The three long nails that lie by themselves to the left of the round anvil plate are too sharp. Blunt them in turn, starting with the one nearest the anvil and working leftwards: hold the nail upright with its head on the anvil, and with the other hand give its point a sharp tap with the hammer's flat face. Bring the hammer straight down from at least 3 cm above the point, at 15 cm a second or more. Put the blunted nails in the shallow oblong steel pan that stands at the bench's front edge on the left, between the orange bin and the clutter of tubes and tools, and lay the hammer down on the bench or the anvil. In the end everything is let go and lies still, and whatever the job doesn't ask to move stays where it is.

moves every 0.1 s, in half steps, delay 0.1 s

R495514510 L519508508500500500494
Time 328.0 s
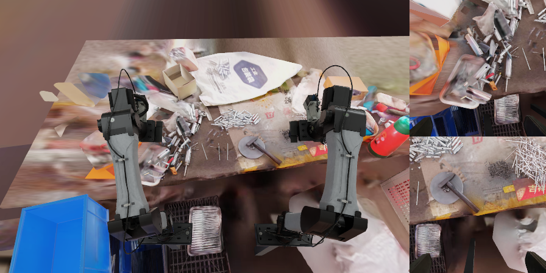C556 R581662361500589545600499501092 L444660364499589546600502497091

R488528519500498500500 L539518514500500500494
R479550530504488502488 L570536525494498499484
R472560535506480505488 L587546531488494501487
R467568533509468507484 L602560540478492500478
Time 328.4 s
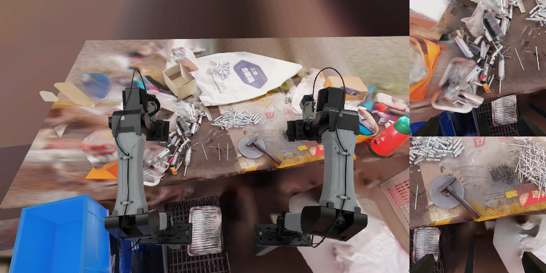C556 R580670367499589546600500504081 L456665367503590544600502491074

R457564532513456507489 L608574547472488501483
R453564529515448510484 L612578549470486503477
R451562527517444510489 L616570550474486503484
R451562527519442510487 L614566550478486502480
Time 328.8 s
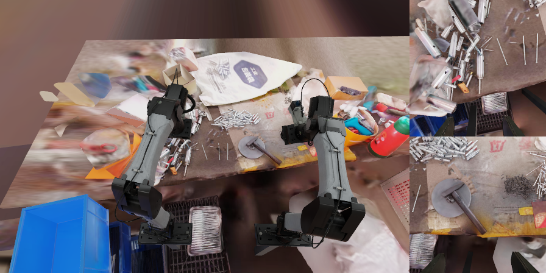C556 R575683375486585551597502524061 L477680375502597525599501488043

R453566527519442512492 L614570548478486502487
R457572526517442512500 L612578545476488502494
R457580524515442512500 L612584543474490501500
R456582522515442512500 L611594537476492500500
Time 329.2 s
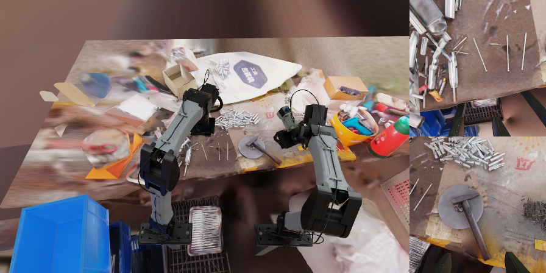C556 R570695380469579553587502548053 L496695382498600509599503490030

R458578520517442512500 L611602533476494496500
R460578516515448512500 L598604524484494496500
R462578514515452512500 L584602521490494495500
R465572511511466509500 L567588515498494496500
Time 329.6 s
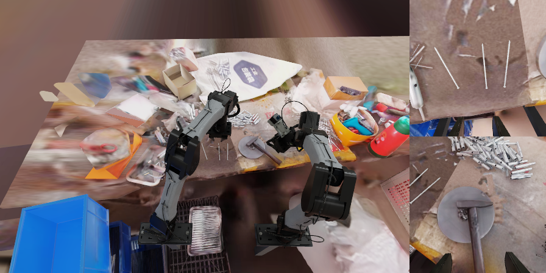C556 R566709385454574548573501568053 L511715387497600497599503490030

R469568507507478509500 L553578511500494496500
R474554501503486506500 L536564504
R476544498499490506500 L521562494496496500500
R476530498499492506500 L513552491494496501500
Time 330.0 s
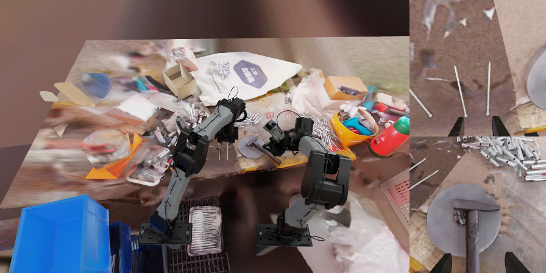C556 R564720387450572548569500573053 L518726390500600499600500492030

R478522496499494506500 L509540489494498501500
R482514494499494506500 L507528491
R482510494499494506500 L507520491
R484506494499494506500 L505516490
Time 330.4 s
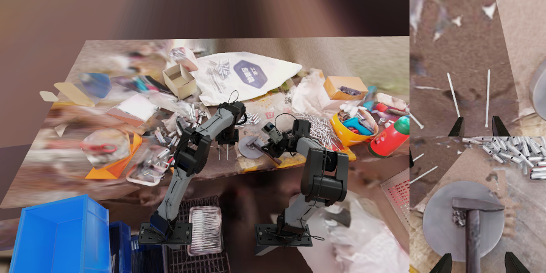C556 R564722388450572548568499573053 L518729389499600499600500492030

R484504494499494506500 L505516490
R483504492499494506500 L505516490
R484504494499494506500 L505514490
R485504492499496506500 L507514493
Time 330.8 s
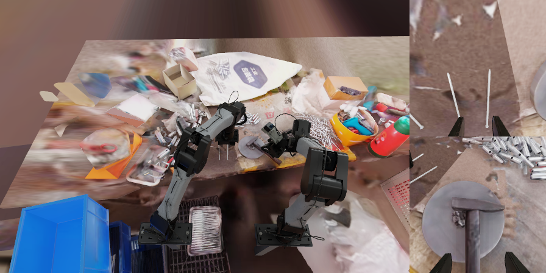C556 R564722388449572548568499573053 L518729389499600499600501492030

R484502494499494506500 L507512493
R484502494499494506500 L507514493
R484502494499494506500 L507514493
R484502494499496506500 L507514493
R484502494499496506500 L507512493
R484502494499496506500 L507512493
R484502494500494504500 L505510492
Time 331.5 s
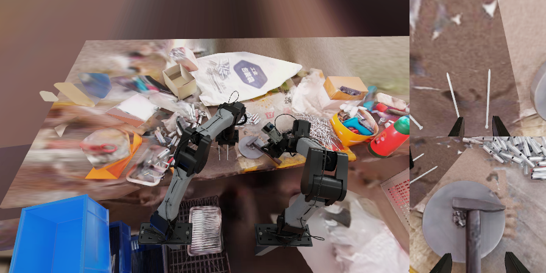C556 R564722388449572548568499573053 L518729389499600498600501492030

R484502494500494504500 L505508494
R484502494499494506500 L504508496
R484502494497496506500 L502508496
R486502495497496506500 L502508496
R486502495499496506500 L502508496
R486502495500494504500 L502508496
R486502495500496504500 L502508496
R486502495499496506500 L502508496
R486502495497496506500 L502506496
R484502494500494504500 L502504496
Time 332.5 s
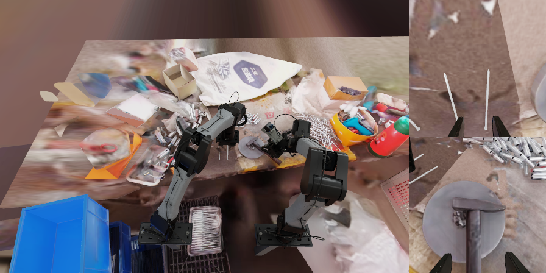C556 R564722388449572548568499573053 L519730388499600497600501492030

R486502495500494504500
R486502495500496504500
R486502495499496506500 L502506498
R486502495497496506500 L504510496
R486502495498496504500 L506514497
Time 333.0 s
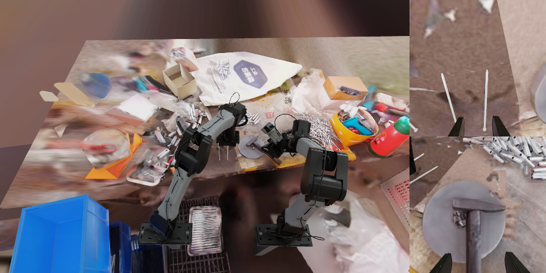C556 R564722388449572548568499573053 L519731388499600498600501492030

R486502495500496504500 L506516497
R486502495500496504500 L506516497
R486502495500494504500 L506514497
R486502495500494504500 L504514496
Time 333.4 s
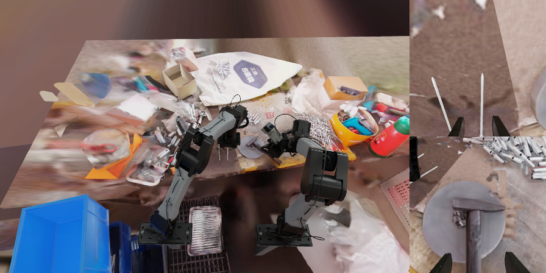C556 R564722388449572548568499573053 L520734388499600497600501492030

R486502495499496506500 L502516498
R486502495499496506500 L500514498
R486502495497496506500 L498516498
R486502495500496504500 L500516500
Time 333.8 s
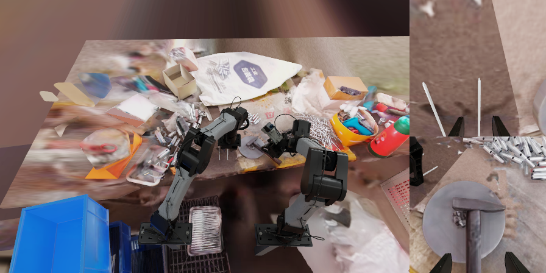C556 R564722388449572548568499573053 L521736388499600498600501492030

R486502495500496504500 L500514498
R486502495500494504500 L500500500
R486502495500496504500
R486502495499496506500 L500498500
R486502495497496506500 L500496500
R484502494500494504500 L500494500
R486502495500496504500 L500492500
R486502495499496506500 L500490502
R486502495497496506500 L500490502
R486502495500496504500 L500490502
R480510498499494506500 L500492502502500498486
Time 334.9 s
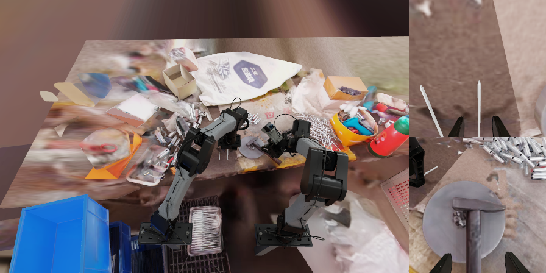C556 R564722388449572548568499573053 L521737388499600498600501492029

R474520499497492508500 L500494502502500498486
R468534499497492508500 L496496498500500500478
R466542499497492510500 L496496498500500500484
R468542495495494510500 L496476500
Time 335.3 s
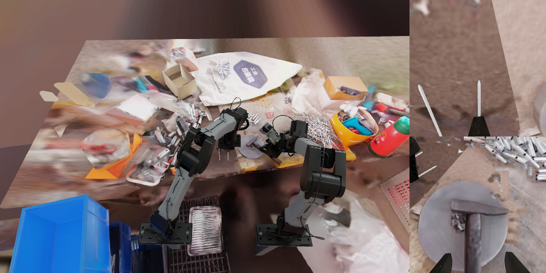C556 R562726389448571547566498575053 L521737387500600497600500493001

R473542493495496508500 L498458500
R477532492495496508500 L500440504511504495500
R479524492495498508500 L509422515521508486500
R483514492495498506477 L507418513534516477500
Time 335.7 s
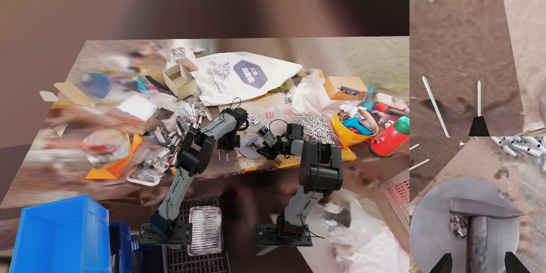C556 R560731389447571546566500575047 L521734387501600499600499492001

R483508490497498506477 L507414513543524472500
R487506493497498506460 L501420506545528472500
R487506493497496506469 L498432500543530476500
R487504493497496506480 L496440498542530478500
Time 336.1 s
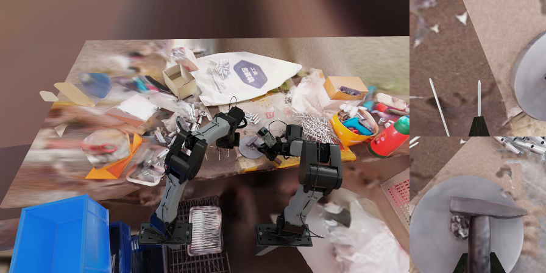C556 R559732389447571546566500575022 L522727389518596523597486479001

R489504493497496506480 L496442500542532478500
R493484493497496506480 L496440500545532476500
R497464494497496506490 L496440500545532476500
R506428505506494505490 L492442499545530476500
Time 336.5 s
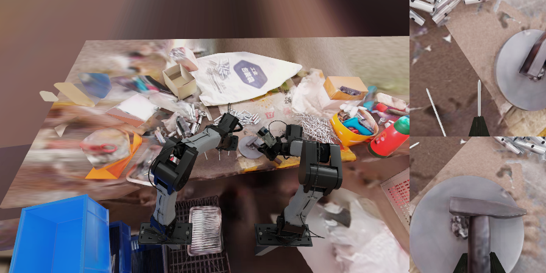C556 R559731387446572543565505575022 L524723389536584540590480462001

R512394519520490502490 L492442503543530476500
R515372552548482499490 L492444503542530478500
R512352580573472495490 L496444502544530478500
R502354581585464494490 L498444502547530477500
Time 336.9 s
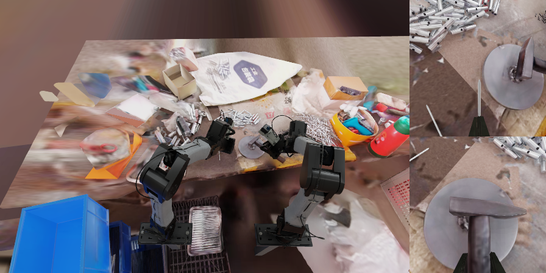C556 R562722391445569547563496578022 L524718390551569551582478448001

R495364570585460492490 L498446500545530476500
R490374555585458490490 L502452504544530478500
R489378547586458488490 L506454505544530478500
R486380539586458487490 L509466507544530478500
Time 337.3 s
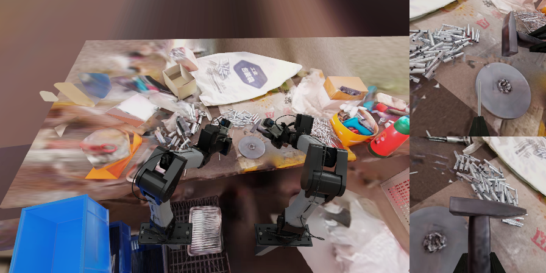C556 R563708403440548564546456577022 L526710392570541559570482430001

R483386528582458484490 L509494507540530480500
R480394516578460482490 L510516505538530484500
R479400508578460480490 L512518503536530483500
R480406498576462480490 L518512504538530482500
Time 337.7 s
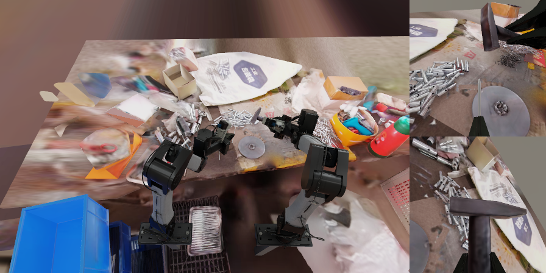C556 R562694408433527569528423558022 L529710395582516556557491419001

R479416490575462477490 L521512506538528482500
R478432482571464475490 L538516520527522489500
R476446476569464475490 L555510536517514494500
R479468472561468476490 L558496540515506495500
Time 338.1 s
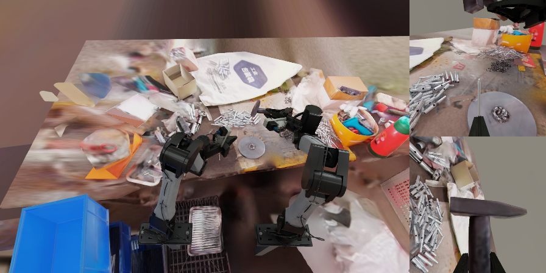C556 R559684408426511566511405529022 L533717397587506549549496413001

R483488472553472477490 L557488536512504497500
R486518477536480483490 L547488531510500497500
R490536481523486488490 L535490532508498499500
R495540485511492495490 L523490528508496499500
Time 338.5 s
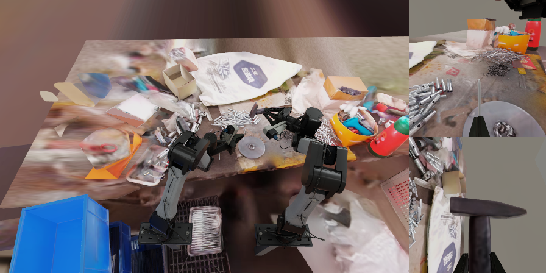C556 R557684405420504560500400507022 L542718399589504545545497411001

R497532490506494497490 L517488528508496499500
R499514494504496498490 L510484523508494499500
R500504496504496498490 L506484521506494499500
R500498496 L504482517506496499500
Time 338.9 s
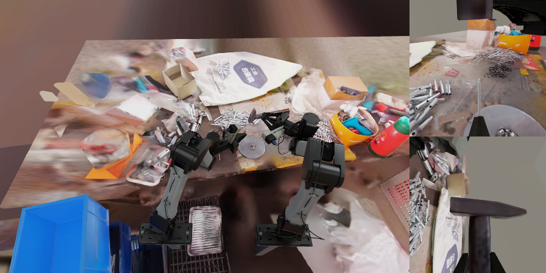C556 R557689405419504559500400506022 L544718401589503545545498411001

R501496494 L502482516506496499500
R500494496 L502482516506496499500
R500494496 L502482516508496501500
R500494496 L502482516508496501500
R500494496 L502482516508496499500
R500494496 L502480516508496499500
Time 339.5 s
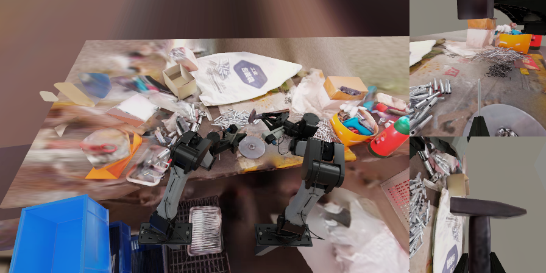C556 R557689405419504559500400506022 L544719401589504545545497411001

R500496496 L502480516508496499500
R502496496 L502480516508496499500
L502480516508496499500
L502480516508496499500
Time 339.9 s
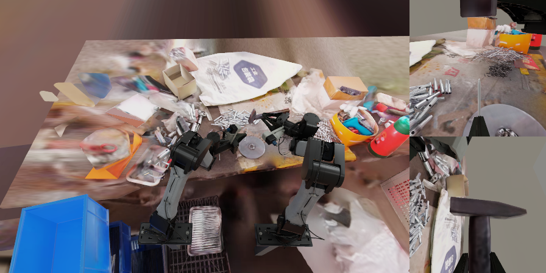C556 R557689404419503558499400505022 L544719401589504546546498411001

L503484514508496499500
L501488510
L499494506
L500496504
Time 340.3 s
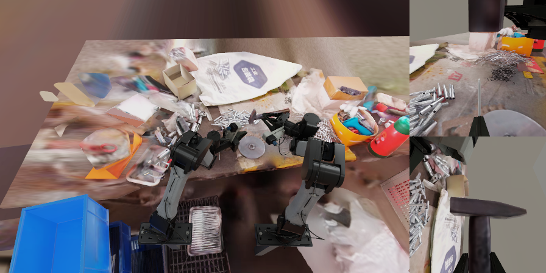C556 R557689404419503558499400505022 L544717402588502547547499412001

L500494502
L500496502
L500496502
L500496502
L500496502
L500496502
L500496502
L500496502
L506500501
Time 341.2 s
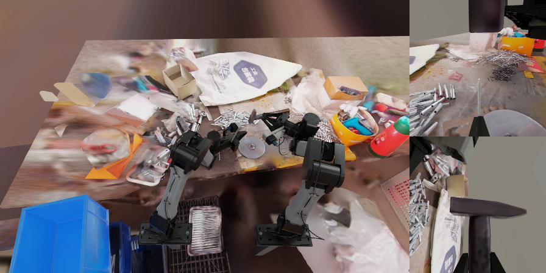C556 R557689404419503558499400505022 L544717403588502547547500412001

L510504499
L514510497
L515514495
L510518497
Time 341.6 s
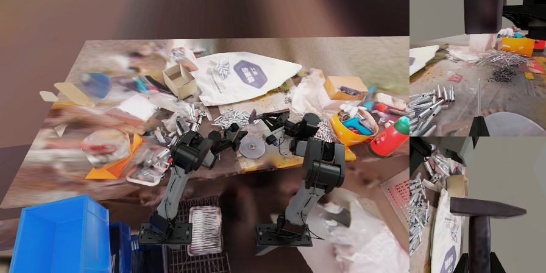C556 R557689404419503558499400505022 L546718402588502547547501412001

L506518499
L502516500
L500518498
L502518498
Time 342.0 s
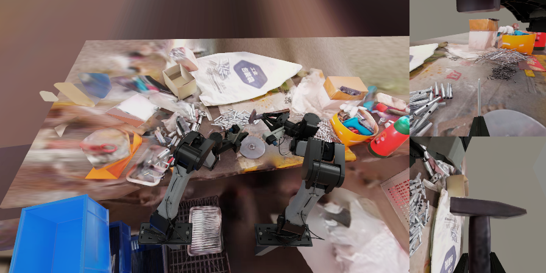C556 R557689404419503558499400505022 L546720403588501547547501412001

L502518498
L502518498
L502518498
L502516498
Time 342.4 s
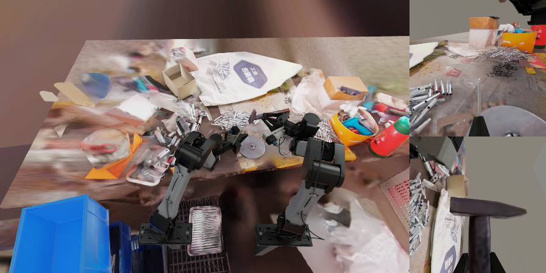C556 R557689404419503558499400505022 L546722403588501547547501412001

L500522498
L500526496
L500530496
L501536494494502503500
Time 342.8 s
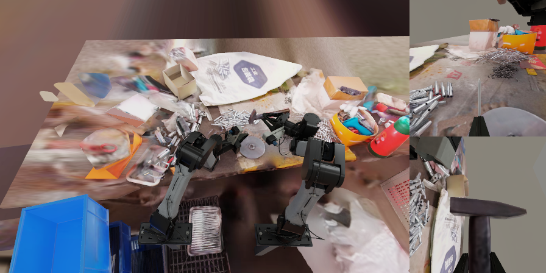C556 R557689404419503558499400505022 L546722403588499547547502412001

L500500500500500500500
L500500500
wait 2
R499588494
R499678488500500496490
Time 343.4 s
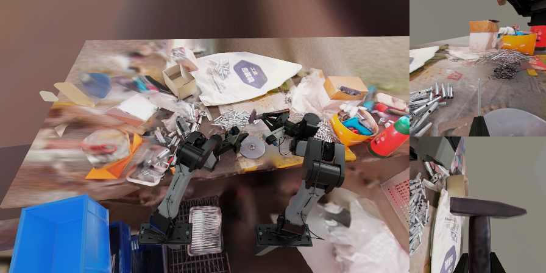C556 R557688404419501558497400497022 L547722403588498547547503412001

R501686492484500500490
R501638492476502502490
R500500500500500500490
hold
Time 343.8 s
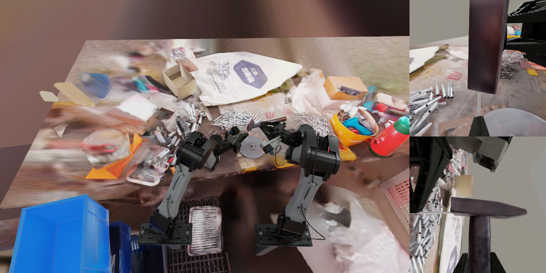C556 R557702403418501557496400496022 L547722403588498547547503412001

hold
R500504500
R502478502
R502452504494502501490
R503420506494504501490 L494478497
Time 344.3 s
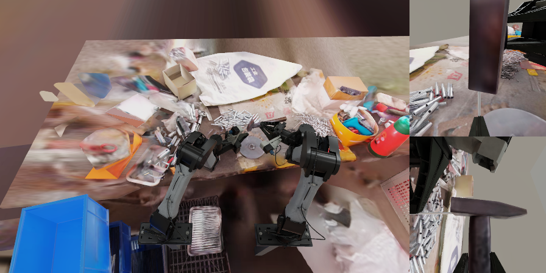C556 R557701402418503557498400502022 L547722403588498547547503412001

R505396511498504498490 L491456493
R507398515502506496490 L460428478500500500500
R508402519509506495490 L431400465500498500500
R508428519509506495490 L404396454491496509500
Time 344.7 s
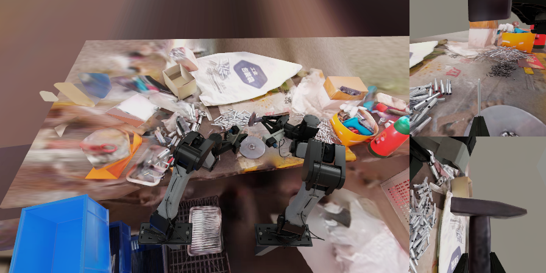C556 R557687402419506558499400508022 L540716399587507549549497413001

R506448519506504497490 L386406450480492518500
R506466517506504497490 L382424450475492526500
R505474515508504497490 L386434456475494526500
R505476515508502497490 L387446465477496528500
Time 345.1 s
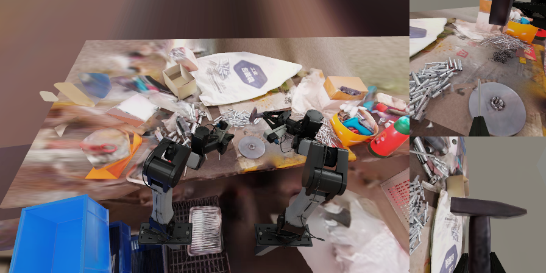C556 R557685403419506559498400508022 L522709391580533550556486418001

R505476513508502497490 L386456470477496528500
R505476513508502497490 L388456479479496528500
R505476513508502497490 L392444495485498529500
R503476512508502497490 L393440505487498529500
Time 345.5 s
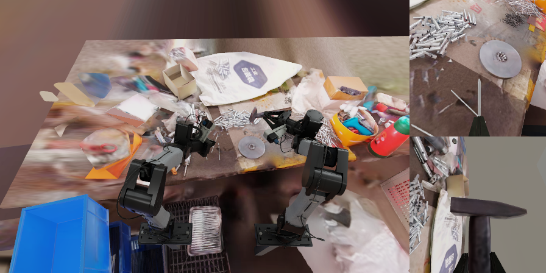C556 R557685403419506559498400508022 L500709382567563539566474429001

R505476513506502497490 L390448511487500529500
R503480510506502499490 L386458515485498531500
R503482510506502499490 L380470518484498535500
R503482508 L377486520478498538500
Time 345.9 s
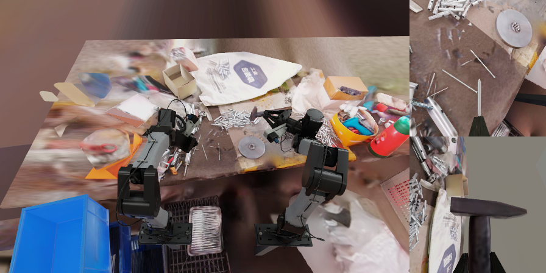C556 R557683403419506559497400506022 L479703378552583523574471439001

R503486508 L372496517474498540500
R503486508 L370498517474496542500
R503486508 L366500515474496544500
R503486508 L358502510472496543500
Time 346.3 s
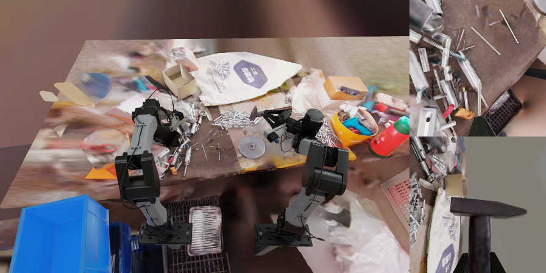C556 R557683403419506559497400506022 L461702377536593506581473448001

R503486508 L351504505470494543500
R501486508 L349508501478496534500
R501490506 L350508497487498527500
R500494502 L368516495494502516500
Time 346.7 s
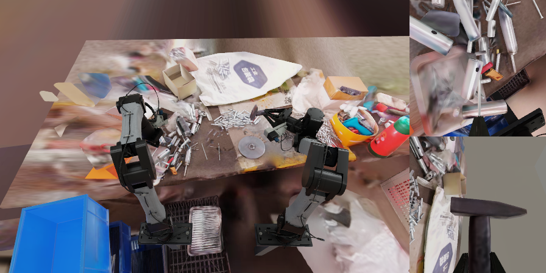C556 R558682404420505560497400504022 L438702374519598490587479456001

R500496502 L386524495501506510500
L422536498502508504500
L447544503504506502500
L471544505
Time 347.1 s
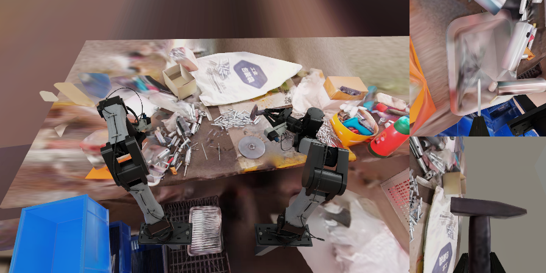C556 R558682404420505560497400504022 L424705372514598490588483455001

L486544499
L490532501
L492524503
L492520503
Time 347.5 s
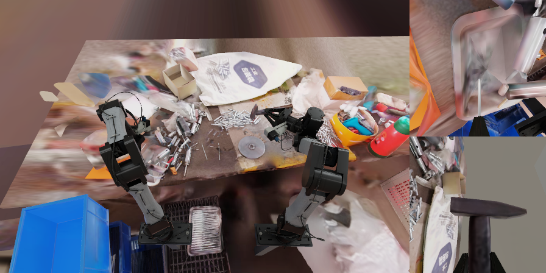C556 R558682404420505560497400505022 L423708372514598489587482454001

L492520503
L492520503
L491518505
L491518505
L494514501
L496512502
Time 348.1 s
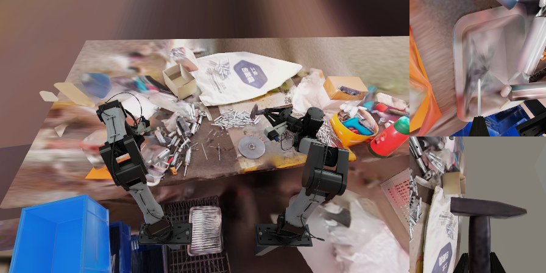C556 R558682404420505560497400505022 L422709372514598489587482454001

L496512502
L496512502
L496512502
L496512504
L498510502
L498508502
